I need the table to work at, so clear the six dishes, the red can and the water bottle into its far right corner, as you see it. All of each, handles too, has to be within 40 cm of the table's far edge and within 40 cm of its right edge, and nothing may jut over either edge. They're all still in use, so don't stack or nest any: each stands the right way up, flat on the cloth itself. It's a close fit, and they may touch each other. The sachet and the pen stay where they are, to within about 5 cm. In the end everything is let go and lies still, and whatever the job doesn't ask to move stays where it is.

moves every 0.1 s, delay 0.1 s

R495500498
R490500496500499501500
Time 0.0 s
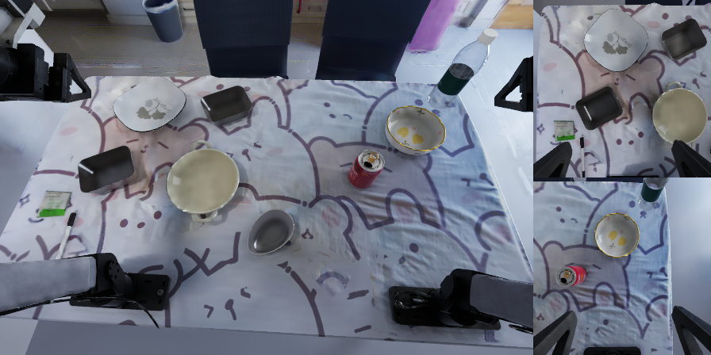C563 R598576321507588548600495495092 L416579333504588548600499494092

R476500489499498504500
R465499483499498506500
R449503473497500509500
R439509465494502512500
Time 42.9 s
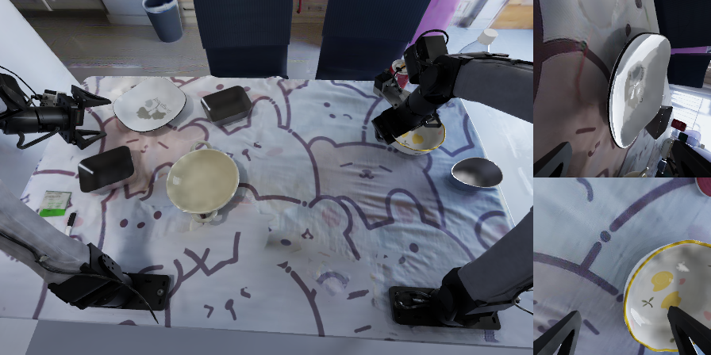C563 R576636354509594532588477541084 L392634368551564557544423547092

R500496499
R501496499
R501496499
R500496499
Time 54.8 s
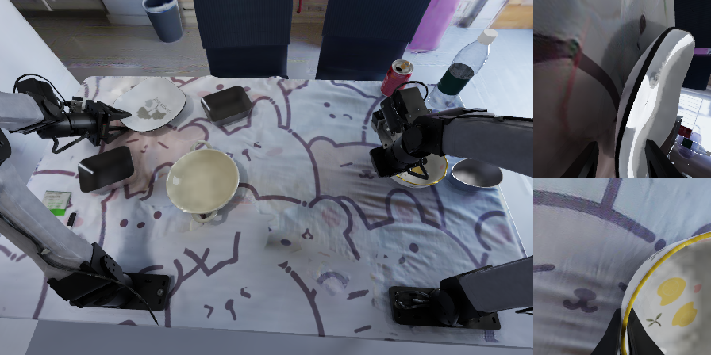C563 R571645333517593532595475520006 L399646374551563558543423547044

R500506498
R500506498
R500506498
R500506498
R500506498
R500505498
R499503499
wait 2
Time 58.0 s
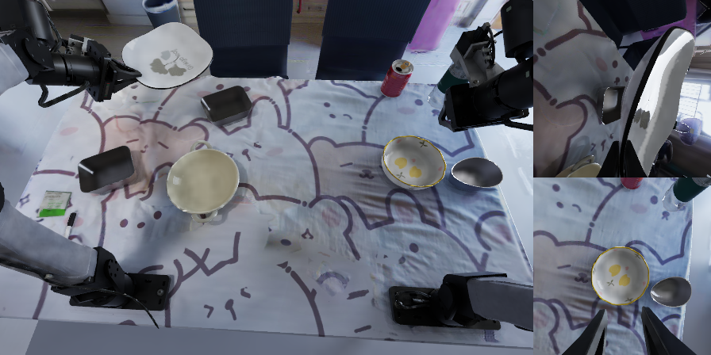C563 R584596330513589545598483506034 L429605373554562558551422536006

R501478483497496508500 L570456512514502494496
R498486485497496507500 L570453513515502494496
R496490487497496507500 L571450515517502493496
R495495489497496506500 L572451516517502492496
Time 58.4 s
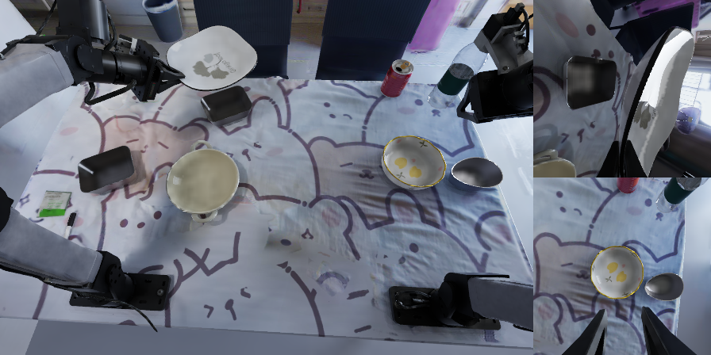C563 R587589328510589545599486506034 L454605371559562552552422535006

R494496490497497506500 L573451518516502492496
R494496491497497506500 L574451522517501491496
R494496492498497506500 L577450528518501490496
R494497493498497506500 L579451531518501489496
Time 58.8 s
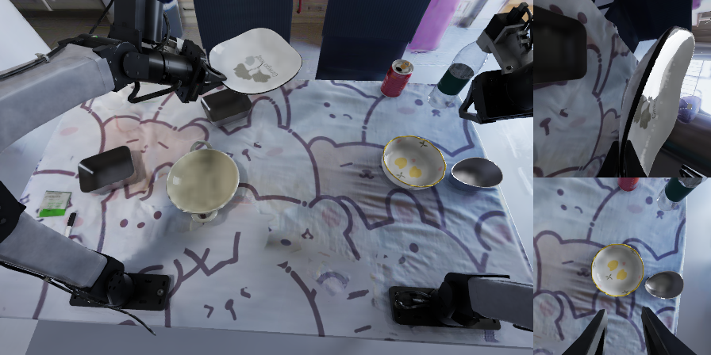C563 R587589327510589544599486506034 L478604367563562547553421532006

R494498493498497505500 L580451530517501489496
R494498493498497505500 L580452528516501489496
R494498493498497505500 L580454525514501489496
R494498493498497505500 L582463525513500489496
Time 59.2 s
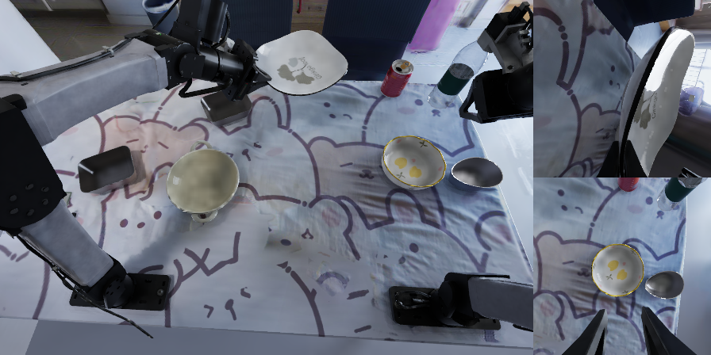C563 R587589327509589544599487506034 L503605367567562542554421530006

R494498493498497505500 L583473525511500490496
R494498493498497505500 L582475523510500491496
R495497494498497505500 L581472521510500490496
R496497495499498503500 L574469519510499490496
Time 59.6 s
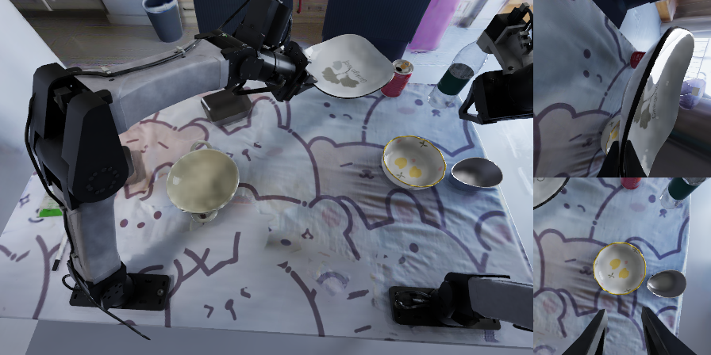C563 R587589327507590543599489507034 L528610369569561538555421527006

R497498497 L569466517511499489496
R497500498 L556474517511498489496
R498500498 L546484517510498490496
R498499499 L530496518509497491496
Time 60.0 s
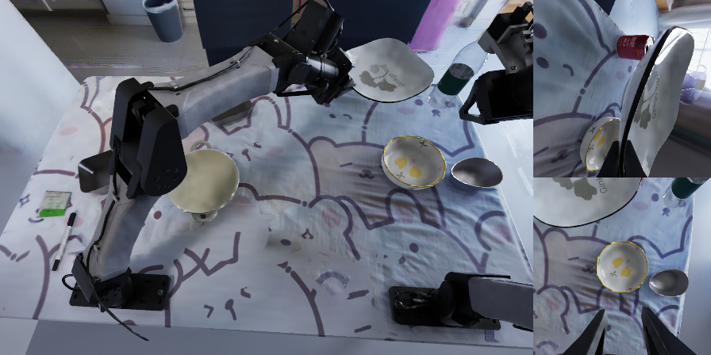C563 R586588326506590543599490508034 L549613368572560535555420525006

R498499499 L522502520510497491496
R498499499 L516496521511497490496
R498499499 L516488522513497488496
R498499499 L516480524514497487496
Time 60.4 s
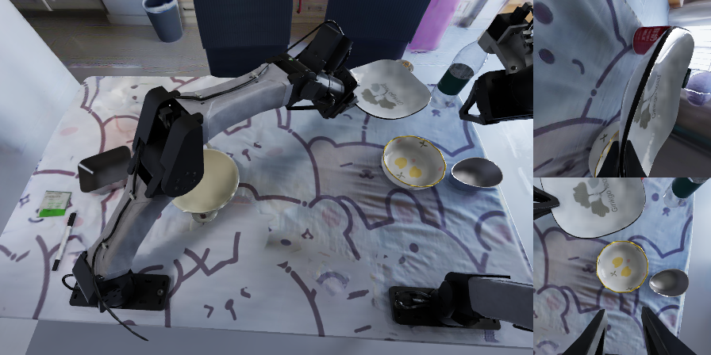C563 R586588326505590543599490508034 L552625367569564532558423527006

R498499499 L517475524514498486496
L517470523514498486496
L516467523514498486496
L515466521513498487496
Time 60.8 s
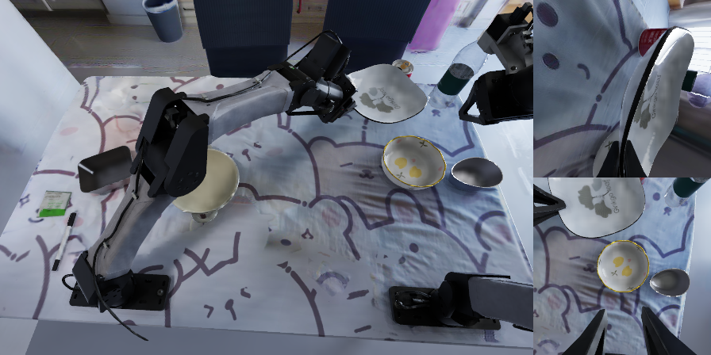C563 R586588326505590543599491508034 L553628368570564533558423527006

L514466521513498487496
L514467520513498487496
L514467520513498487496
L514466520512498488496
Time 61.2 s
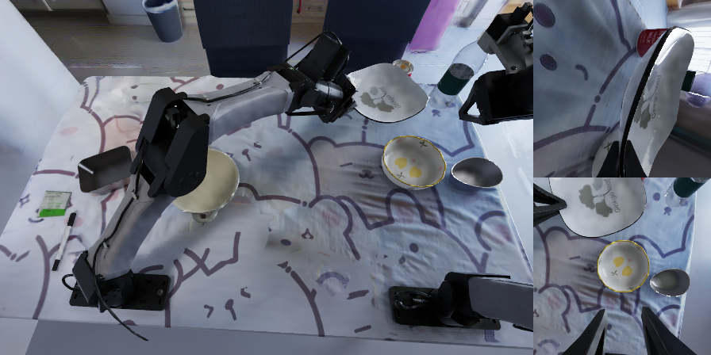C563 R586588326505590543599491508034 L553629368570563534557422527006

L514464520513498488496
L514463521513498487496
L514463521513498487496
L514463521513498487496
L514463520513498487496
L514463520513498487496
L514464519512498488496
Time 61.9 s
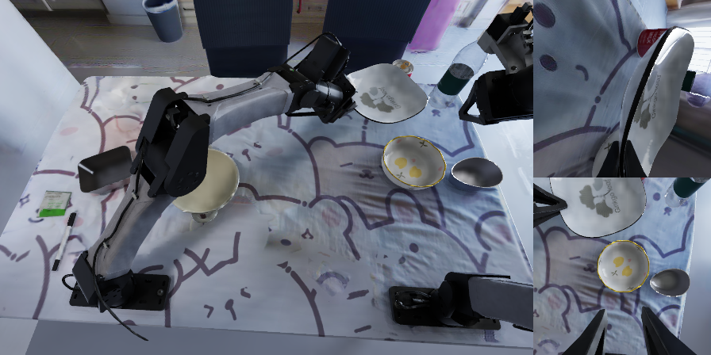C563 R586588326505590543599491508034 L553629368570562534557422526006

L513466518511498489496
L513467517511498489496
L513467517511498489496
L513467517511498489496
L512467518511498489496
L512467517511498489496
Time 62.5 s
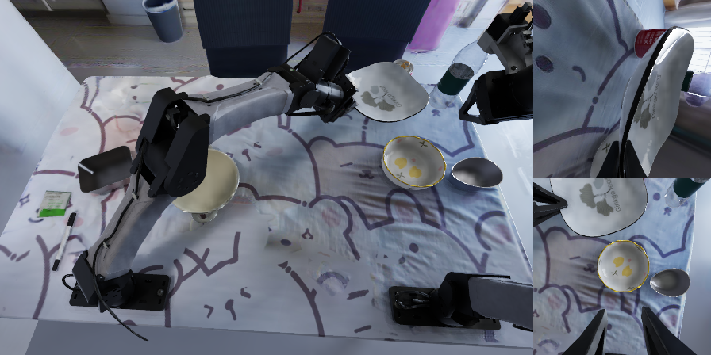C563 R586588326505590543599491508034 L553628368571562534556421526006

L513467516511499489496
L513468515510499489496
L512468515510499490496
L512469515510499490496
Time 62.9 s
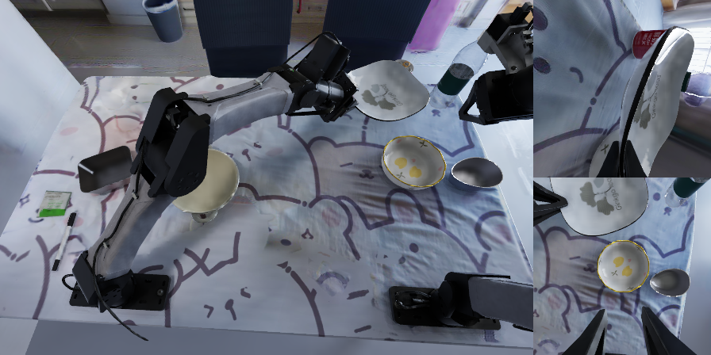C563 R586588326505590543599491508034 L554628369571561535556421525006

L512469514510499490496
L512468514510499490496
L512468514510499490496
L512468514510499490496
L511484514509499491496
L510499513508498492496
L507517510506498494496
L503534507504498497496
L502534506503498497496
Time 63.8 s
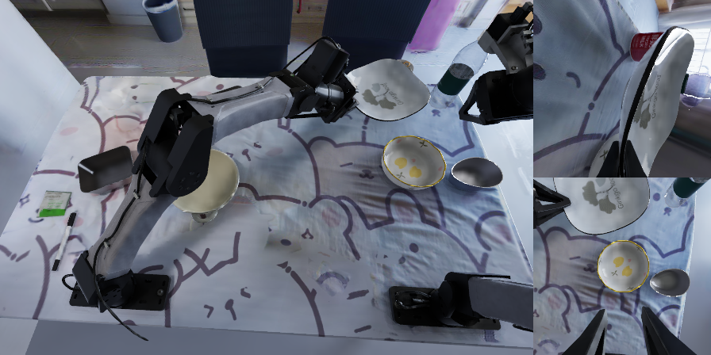C563 R586588326505590543599491508034 L554631370572559537554419524006

L503525507503498496496
L506509509505499494496
L509494511507499492496
L510487511508499491496
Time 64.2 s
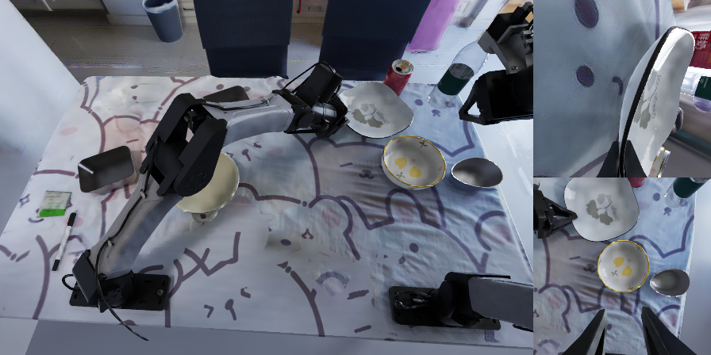C563 R586588326505590543599491508034 L552645369569564535558423528006

L509488510508499492496
L508491509507499493496
L506494508506499494496
L503498506504499496496
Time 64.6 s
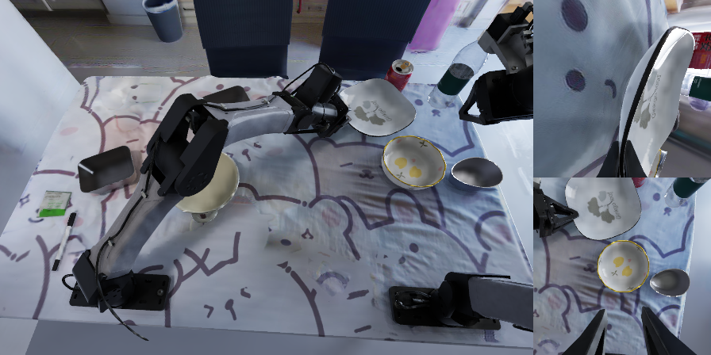C563 R586588326505590543599491508034 L553644370570561536555421526006

L501503504502499498496
L499506502500499500496
L497508500499499502496
L497507500
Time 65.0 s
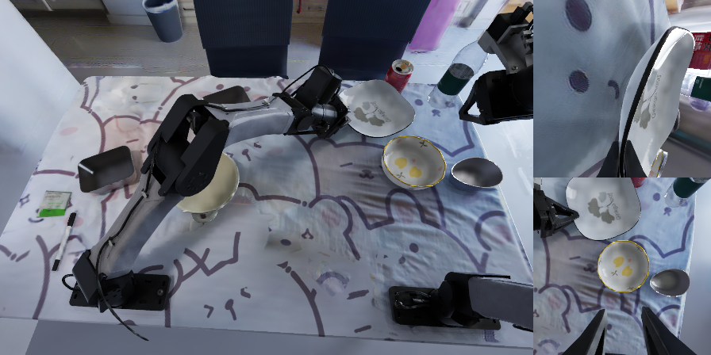C563 R586588326505590543599491508034 L553646369570562536556421526006

L498504501
L499502502
L499501503
L499501503
L500502502
L500502502
L500501502
L499501503
L499501503
L499501503
L500501502
L500501502
L500501502
L499501503
L499502503
L500501502
L500501502
L500501502
L500501502
hold
L500501502
L500501502
L500501502
hold
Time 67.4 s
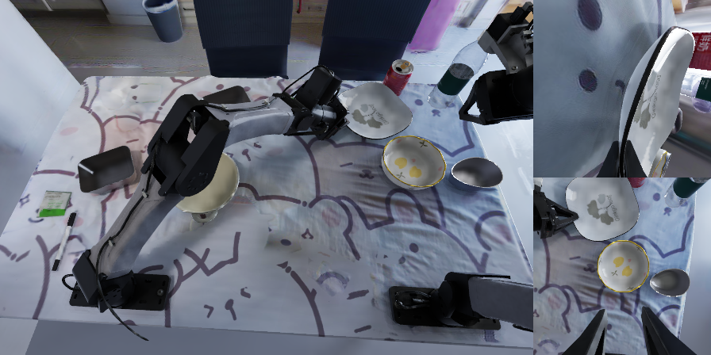C563 R586588326505590543599491508034 L553647369569563536557422527006

hold
hold
hold
hold
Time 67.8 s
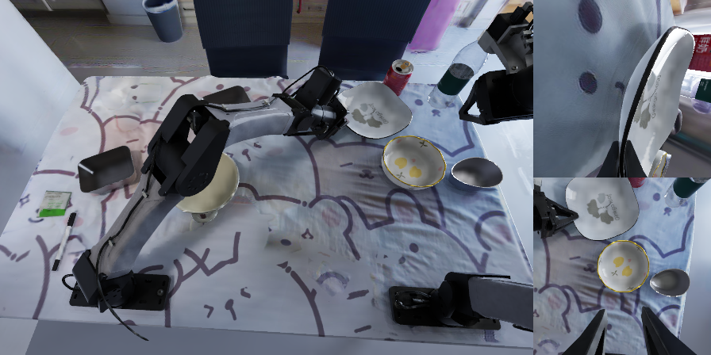C563 R586588326505590543599491508034 L553647369569563537557422527006

hold
hold
L500501499500501500530
L500501499500501500530
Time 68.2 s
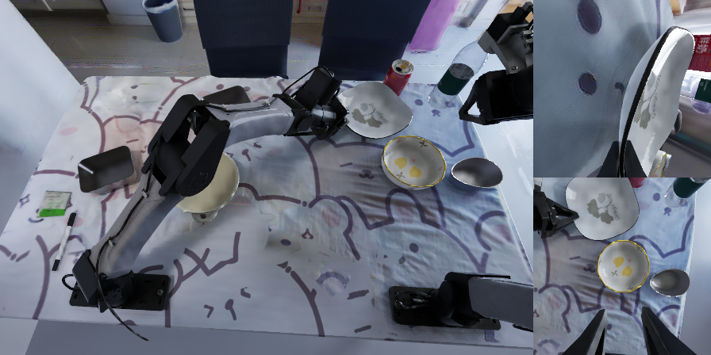C563 R586588326505590543599491508034 L553646370569562537556421526010

L499503497499501501520
L495511494496501504500
L494512493495501505500
L494513493495501505500
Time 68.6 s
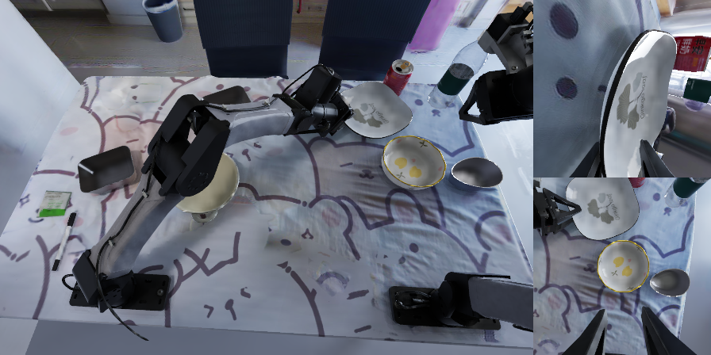C563 R586588326505590543599491508034 L554644371572558539553418524034

R503500504501501500500 L492499492497501503500
R505500508502502500500 L489486492498500502500
R512500519506505500500 L480466489499500500500
R519499530511508499500 L472443485500500499500
R529504547519512498500 L459435482501499502500
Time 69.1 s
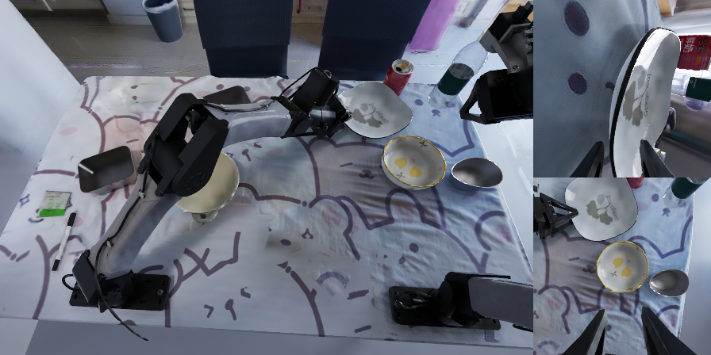C563 R587588327506589545599491506034 L552643369572558539553418524034

R535511558526514497500 L447440483501498505500
R540519565533516496500 L430460483502497513500
R543515570541518495500 L418480482501496520500
R545508573548518494500 L410496481501495527500
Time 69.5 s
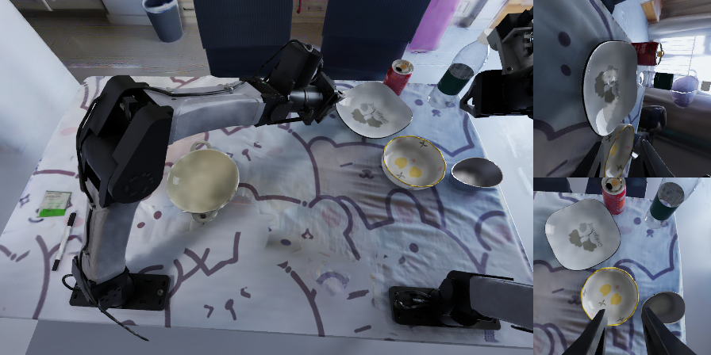C563 R595597338512581558599489494034 L539621365572553545550416519034

R547502575552518494500 L405503478501495532500
R545499570551517494500 L402510476501496536500
R543500566549515494500 L400515474500496539500
R539505556543514495500 L398520472499497542500
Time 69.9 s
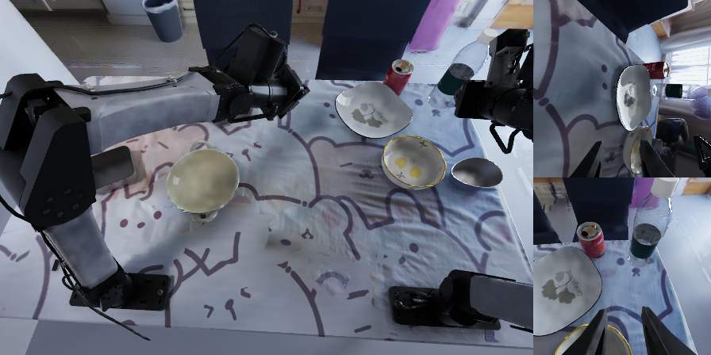C563 R604607353523556580597490479034 L516614363558560555564425514034

R536505546539512496500 L396524470497497545500
R531496536534510497500 L395529468495497547500
R526488528530509497500 L394531467493497548500
R520480519524507497500 L392532465490497548500
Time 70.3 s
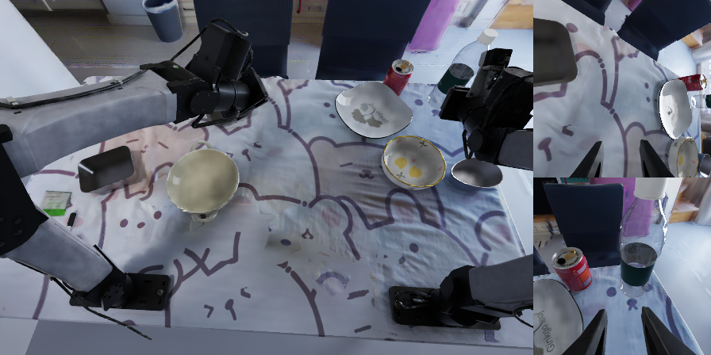C563 R612618366530535589595494470034 L492614361535569563583446513034

R516483512517507498500 L391531464488497548500
R514488506512506499500 L391528462485496548500
R513492502509506500500 L392526460483495547500
R512496501507505501500 L393526457481493544500
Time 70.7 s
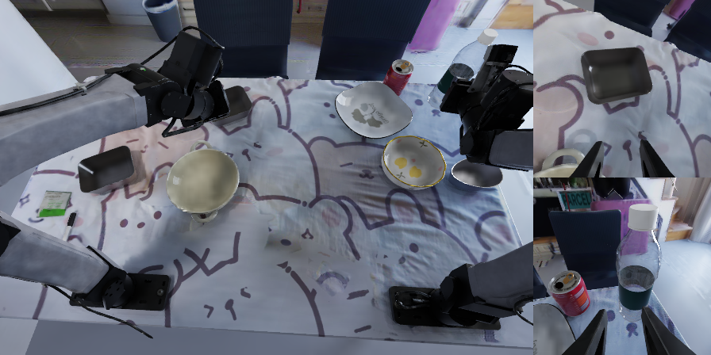C563 R613615370532523592595496469034 L467619358505576564596478518034

R511497500505505501500 L393526455479492542500
R511499500504505501500 L399525455477490537500
R510500500504505501500 L406523456477490533500
R510500500504505501500 L419522456477490528500
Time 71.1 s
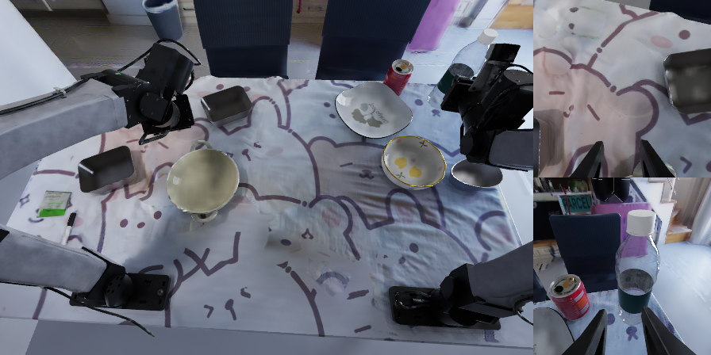C563 R614614370532521592595496468034 L441625356475578557595509530034

R510500500504505501500 L428522455477491524500
R510500500504505501500 L444523457478493519500
R510500500504505501500 L455526459479494516500
R509500499503504501500 L468526462481496513500
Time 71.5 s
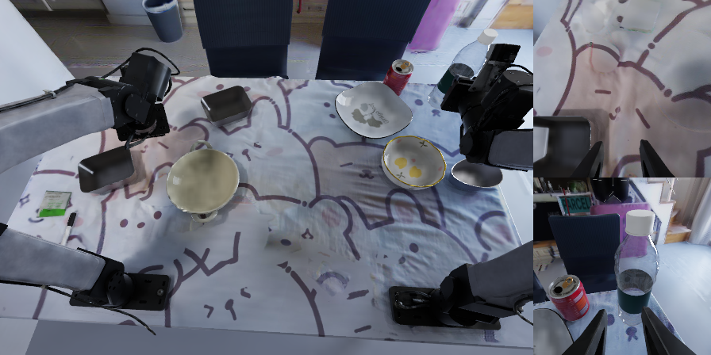C563 R614615370533521592594497467034 L424629353458577548589525538034

R507498499503503500500 L475525465483497510500
R504497499502502500500 L481520469484498509500
R502499499 L483515472485498508500
L485512473486499508500
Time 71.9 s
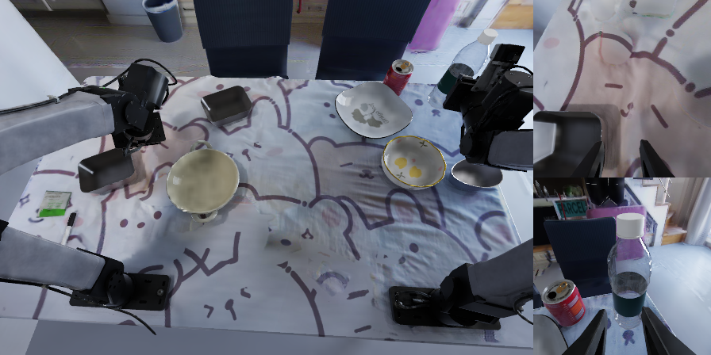C563 R616614370535519592593498465034 L421633351455577545587529539034

L485511473486499508500
L485511472485499508500
L484511471485499508500
L485511471485499508500
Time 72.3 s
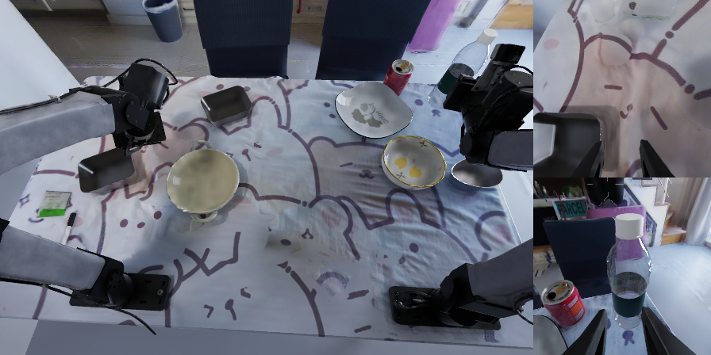C563 R616614370535519592593498464034 L421633351454577545587529539034

L485511471485499507500
R500502499 L485511471485498507500
R500503499 L485511471485498507500
R500503499 L485511471485498507500
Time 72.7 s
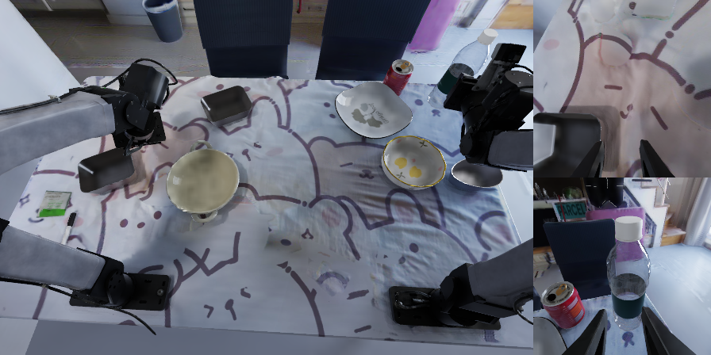C563 R616613370536518592593498464034 L421633351454577545587529539034

R499503499 L485511471485498507500
R500503499 L485511471485498507500
R500503499 L486511471485499507500
R499503499 L488511471485499506500
R499503499 L490510474486500505500
R500503499 L492508476487500505500
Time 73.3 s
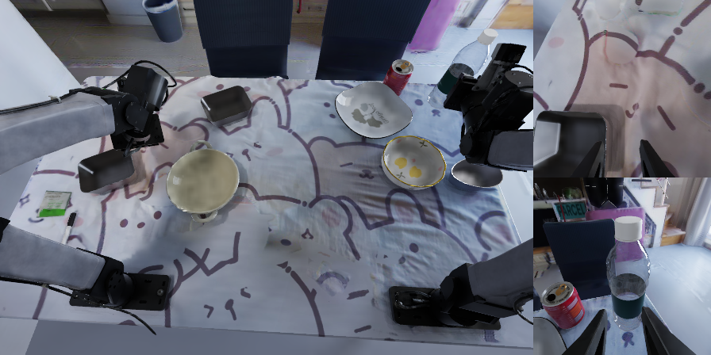C563 R616613370536518592593498464034 L419634350452576543586531540034

R499503499 L492508477488500505500
R499503499 L493508477488500504500
R499503499 L494508477488500504500
R499503499 L494508478488500504500
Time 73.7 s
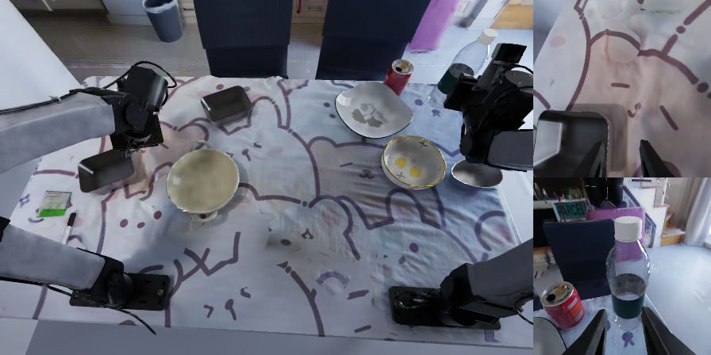C563 R616613370536518592593498464034 L419634350451576543586532540034

R499503499 L494508478488500504500
R499503499 L494507478488500504500
R499503499 L494507478489500503500
R499503499 L494507478489500503500
R500502500 L494506478489500503500
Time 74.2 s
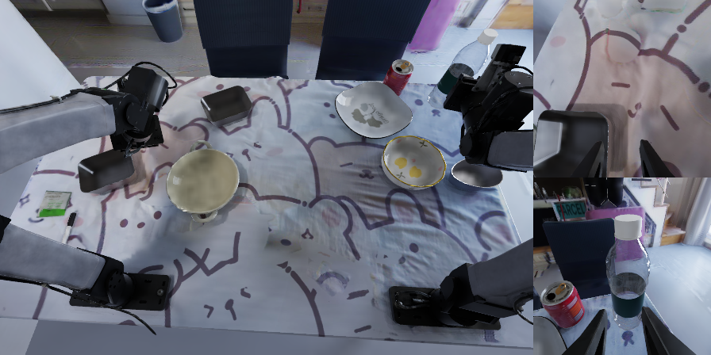C563 R616614370536518592593498464034 L419635350451576543586533540034

L494506478488500503500
L494506478488500503500
L495506478489500503500
L495506479489500503500
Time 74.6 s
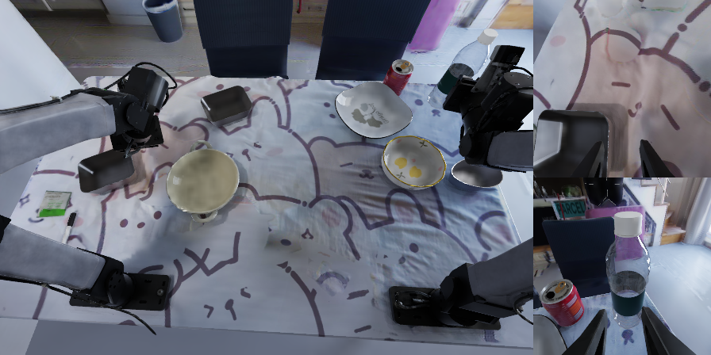C563 R616615370536519591593498464034 L419635350451576542586533540034

R500499500501500500540 L494506479489500503511
R500499500501500500540 L495506479489500503511
R500499500500500500539 L495506479489500503506
R500500500500500500519 L494506479489500503500
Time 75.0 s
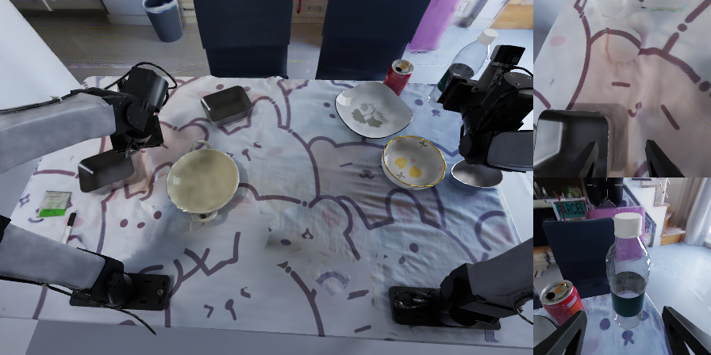C563 R616614370536518592593498464078 L419635350451576542586533540045

R500500500500500500510 L495506479489500503500
L495506479489500503500
L495506479489500503500
L495506479489500503500
R501498507501499500500 L493510480490501503500
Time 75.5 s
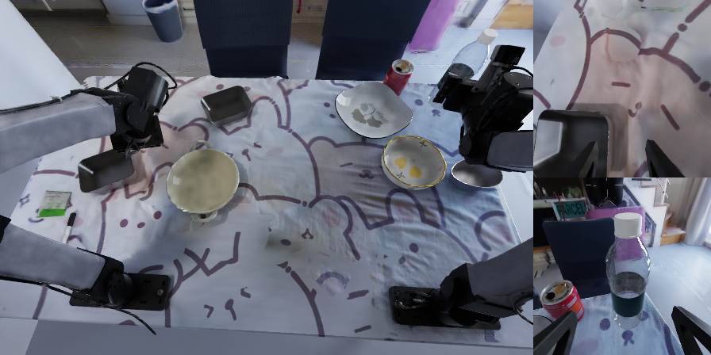C563 R616614370536518592593498464092 L419635350451576542586533540045

R503497513 L492513482491501502500
R506497525502498500500 L490520482492502501500
R509491535503497499500 L489524483493501500500
R510494539503496500500 L490526486494501500500
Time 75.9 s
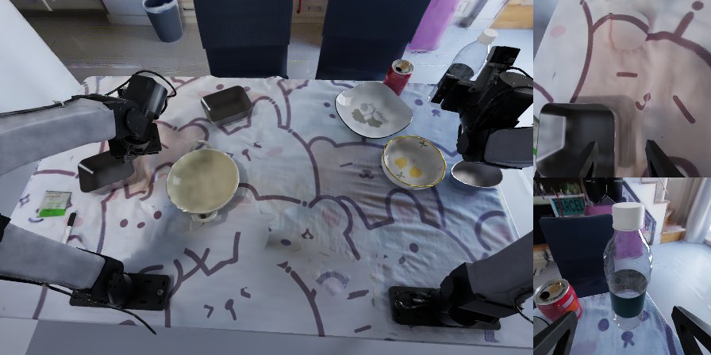C563 R617617372536520591593498464092 L417638346450577538585537538045

R509500538501496500500 L492525489495501499500
R508507534499497500500 L494520492496502499500
R507510531498497500500 L496516493497502499500
R505509525498498500500 L498509496
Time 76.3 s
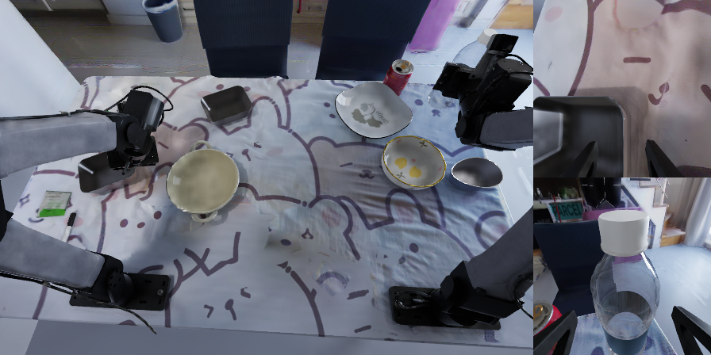C563 R622618384537517591593499463092 L412646342448578534584540537045

R505507520 L499506497498501499500
R503504515499498500500 L500504497
R503502512 L501504496
R501501509 L501504495497501499500
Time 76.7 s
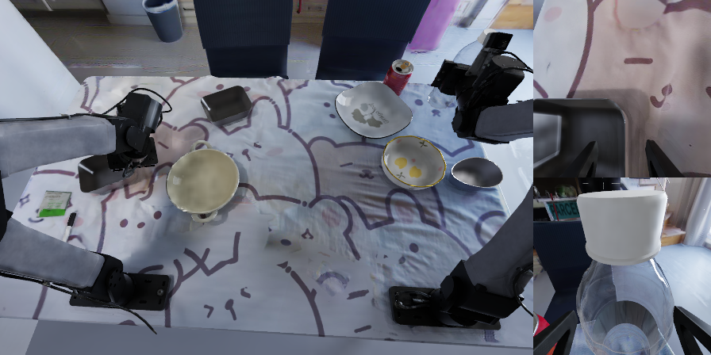C563 R625621389537518591593499462092 L411647343448577535584540537045

R500498507 L501504495497501499500
R498497507 L501504495497501499500
R498496507 L501504494497501499500
R498496507 L501504494496501499500
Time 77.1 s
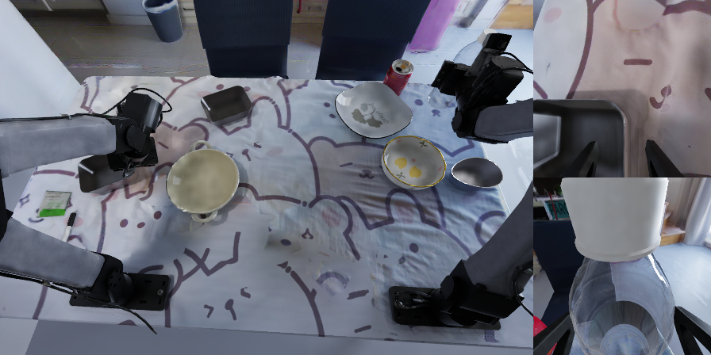C563 R625622390538518591592498462092 L411647343448577536584539537045

R498497506 L501503494497501499500
R498497506 L501503495497501499500
R498498506 L501503495497501499500
R498498506 L501503495497501499500
R498498506 L501503495497501499500
R498498506 L501503495
R498498506 L501503496
R498499505 L501502496
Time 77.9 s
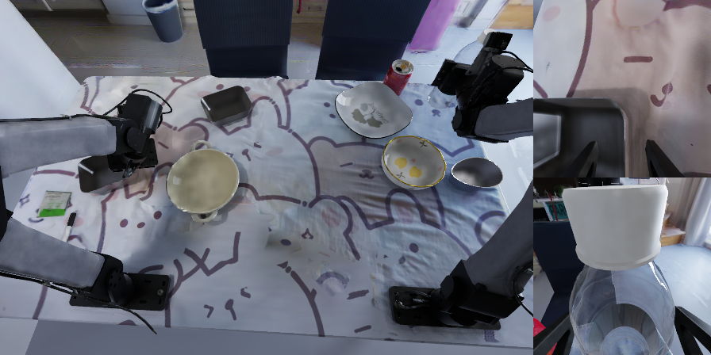C563 R625621390538517591593499462092 L411647342448578535584540536045

R498501503 L501502497
R498503501 L501502496
R499503500 L501501497
L501502497
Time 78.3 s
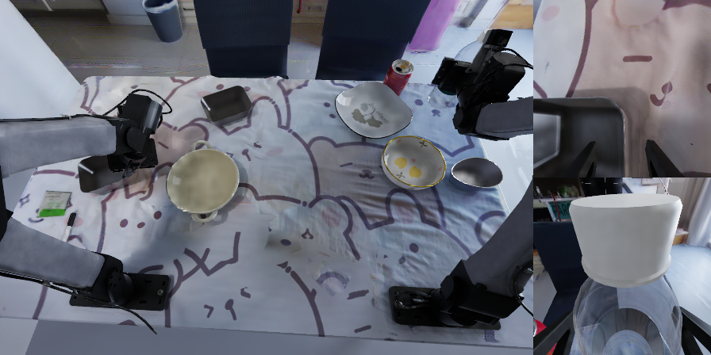C563 R625621391536518592593499464092 L411647342448578535584540536045

L501502497
L501501497
L501501497
L501501497
L501501497
L501502497
L501501497
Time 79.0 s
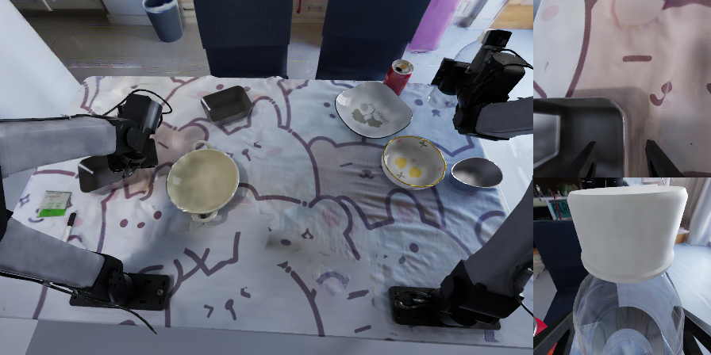C563 R625621391536518592593499464092 L411647342448578535584540536045

L500501497
L500501498
L500501498499500500460
L500500498499500500460
